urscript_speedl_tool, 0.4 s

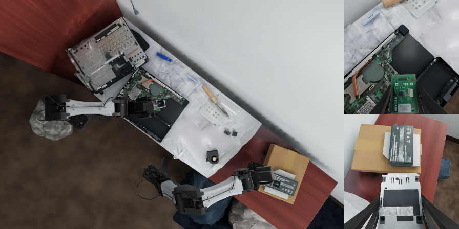R 416 1131 -254, 52 83 -20, -30 -4 -95, 75. L -91 1178 84, 50 86 11, 18 1 -98, 50. Camera 1265, 0 100 4, 100 0 0

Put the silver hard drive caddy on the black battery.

speedl(in_tool([0.173, 0.031, 0.135, -0.09, -0.01, 0.11]), a=5) # right
rq_move(96) # right
speedl(in_tool([0.044, 0.206, 0.093, -0.20, -0.02, 0.22]), a=5) # left
rq_move(158) # left
